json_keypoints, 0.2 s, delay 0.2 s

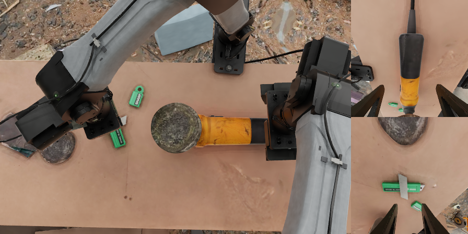R 263 -52 67, -1 -1 -100, 47 -88 1, 43. L -79 -58 117, 1 1 -100, -13 99 1, 92. Camera 104 43 753, 1 -15 -99, -99 -10 0
{"right": {"points": [264.0, -50.6, 187.0, 248.4, -24.3, 66.8, 277.7, -79.8, 67.2]}, "left": {"points": [-80.5, -59.3, 236.7, -86.7, -2.1, 117.4, -71.9, -113.4, 116.1]}}

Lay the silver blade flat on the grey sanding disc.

{"right": {"points": [261.9, -45.6, 176.9, 245.3, -19.8, 56.8, 275.0, -73.9, 57.0]}, "left": {"points": [-85.6, -60.5, 228.5, -90.6, -2.5, 109.5, -79.0, -114.0, 107.5]}}
